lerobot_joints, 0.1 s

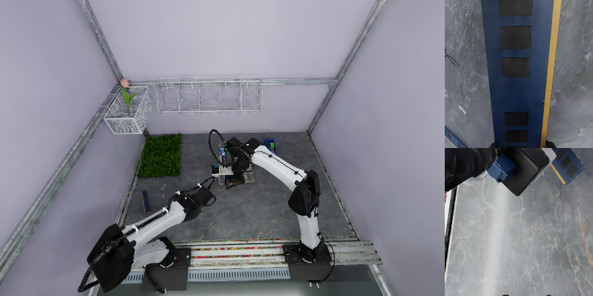R joints 41 120 115 -80 -31 -51, 256 37 167, -28 44 -85, 96 13 -25, 25. L joints -43 68 37 -49 -32 10, 208 232 75, 47 28 -84, -63 -56 -54, 29. Camera -110 73 889, 63 -2 -77, -3 -100 0
{"right_j1.pos": 41.4, "right_j2.pos": 119.7, "right_j3.pos": 115.0, "right_j4.pos": -80.4, "right_j5.pos": -31.1, "right_j6.pos": -51.1, "right_grip.pos": 27, "left_j1.pos": -42.7, "left_j2.pos": 68.3, "left_j3.pos": 37.4, "left_j4.pos": -48.8, "left_j5.pos": -31.8, "left_j6.pos": 10.1, "left_grip.pos": 31}

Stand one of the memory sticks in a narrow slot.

{"right_j1.pos": 41.4, "right_j2.pos": 119.7, "right_j3.pos": 115.0, "right_j4.pos": -80.4, "right_j5.pos": -31.1, "right_j6.pos": -51.1, "right_grip.pos": 26, "left_j1.pos": -53.7, "left_j2.pos": 67.9, "left_j3.pos": 36.6, "left_j4.pos": -47.9, "left_j5.pos": -45.2, "left_j6.pos": 6.2, "left_grip.pos": 0}
